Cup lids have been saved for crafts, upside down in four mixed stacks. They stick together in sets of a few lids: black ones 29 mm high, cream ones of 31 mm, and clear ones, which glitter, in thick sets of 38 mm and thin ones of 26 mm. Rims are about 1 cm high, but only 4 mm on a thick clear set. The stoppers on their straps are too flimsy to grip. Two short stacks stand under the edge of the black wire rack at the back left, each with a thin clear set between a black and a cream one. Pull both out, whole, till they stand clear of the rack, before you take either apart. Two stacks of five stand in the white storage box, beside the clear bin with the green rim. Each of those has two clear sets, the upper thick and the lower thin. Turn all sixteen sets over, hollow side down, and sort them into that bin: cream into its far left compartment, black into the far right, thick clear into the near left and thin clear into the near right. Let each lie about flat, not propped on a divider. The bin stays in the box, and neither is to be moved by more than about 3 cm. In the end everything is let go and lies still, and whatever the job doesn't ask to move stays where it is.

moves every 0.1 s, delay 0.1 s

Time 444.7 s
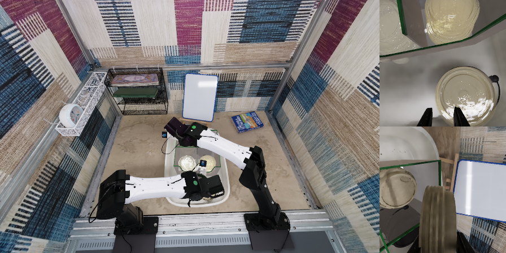C550 R496670380498567574503426567029 L507696324510587549598501479025

hold
hold
hold
hold
R500514501 L498509503
R499525503 L496518504
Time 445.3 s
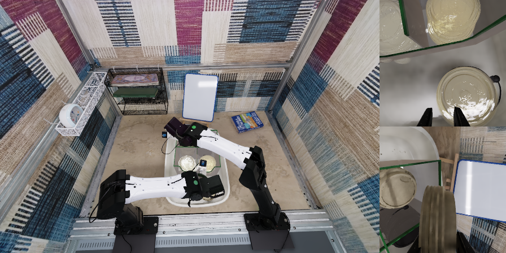C550 R496671380498567574503426567029 L507695324509586549598501479025

R498521503 L495519504
R495512506502500505490 L495521504
R493506509504499507490 L498518506
R495509508503499506490 L499518507
R495505507503499506490 L499517506
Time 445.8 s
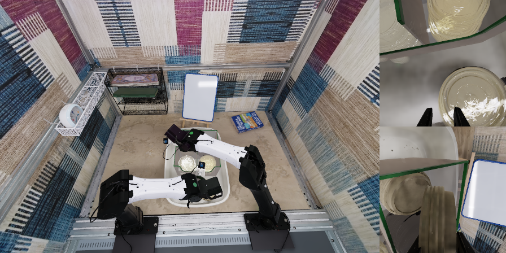C550 R496683379500569572500428569029 L506701325509586550598501480025

R494496508504499507490 L499514505
R495494508504499506490 L499512504
R497493508503499505490 L499512504
R498494508503499505490 L499512504
R499496507502500504490 L498513504
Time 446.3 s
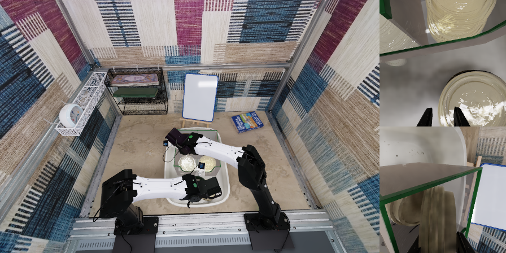C550 R495688380498569573501427569029 L506705326510586550598501480025

R500498506502500504490 L497513503
R500497504501499503490 L497511502
R501496504 L497508502
R502495503 L498506502
R502495502 L497506501
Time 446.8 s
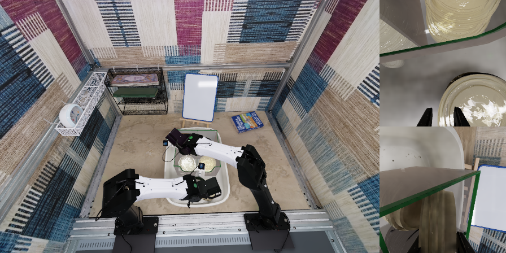C550 R494689381497567574503426567029 L506707327510586550598501480025

R502495502 L497506501
R502495502 L497506500
R502495501 L497505500
R502495501 L499503499
R501495500 L499502499
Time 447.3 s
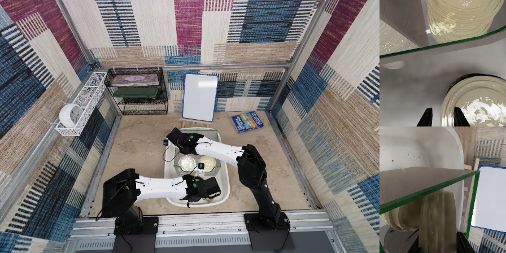C550 R494689382496567574503426568029 L505708327510586550598501479025

R501495500 L499502499
R501496500 L499502498
R501496500 L499502498
R500496500 L499501498
R500496500 L499501498
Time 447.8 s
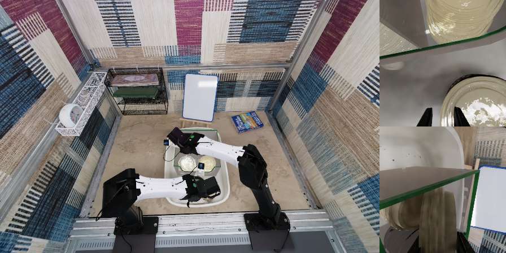C550 R495688381495568573503427568029 L505708327510586550598501479025

R500497500 L499501498
R500497501 L499501498
R500497501 L499501498
R500498501
R500498501
R500498501
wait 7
R500498500501501500514 L500500500501500500475
R499499500500501500513 L500500500501500500475
R499499500500500500510 L498501500500500501490
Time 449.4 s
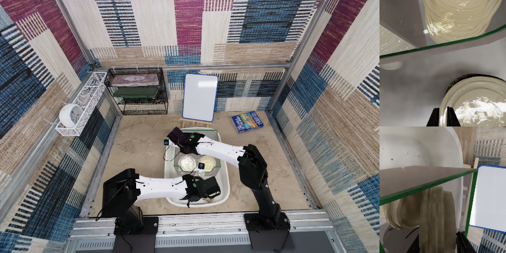C550 R495688382496567574503426567040 L506708327511586550598500479003

L498500501
R500502499
R499502499
R500497493
R500491487
R501483481
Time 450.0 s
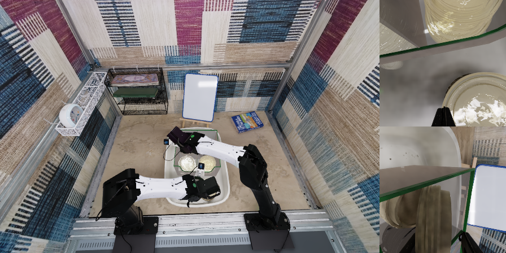C550 R495687381496568574503426568040 L506708327511586550598500479002

R501475475
R500471478500501502500
R501472483499502503500
R504476490496503507500
R506481492492504510500
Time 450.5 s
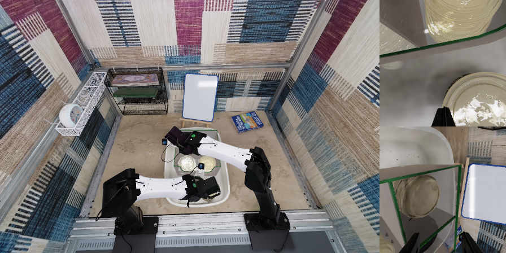C550 R494677375494567574506426567040 L506708327511586550598500479002

R507484492490504513500 L500497501
R506483493488504516500 L501494501
R508484495487504517500 L502489501
R508484495487504517500 L503484502
R507484495487504517500 L506476503
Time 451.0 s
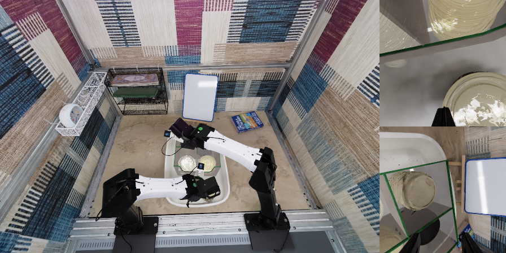C550 R497668374488572569521434572040 L504708327508587549598503478002

R506485494486503517500 L509468504502500496499
R505486495487502517500 L512455506505499492499
R506487495487502517500 L512445507508499488499
R503491495489501513500 L511448508508498487499
R501491495490501513500 L510445512511497485499
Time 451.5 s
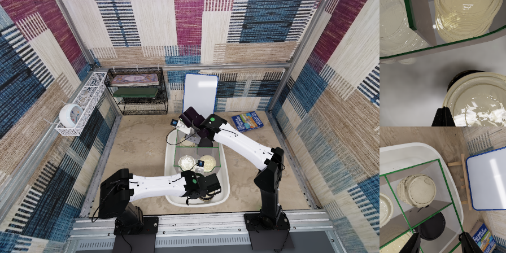C550 R502660375478576561538449577040 L503699326506588548597505478002

R500491495490501513500 L509444516514496484499
R502491496490501513500 L508441519516496483499
R504487498490501514500 L507438526519495479499
R505484498490502516500 L506437532521495477499
R503487497491501513500 L507448530518496479499
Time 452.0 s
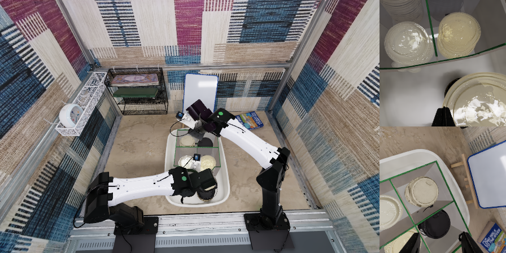C550 R504656375470578556548461579040 L502685329516581556598495480002

R503487496491501514500 L504454536520495479499
R502487497490501515500 L502458541521495478499
R501491497491500513500 L504464534518496481499
R501489498491500514540 L505459539520496478499
R501487498490500515540 L505455543522497476499
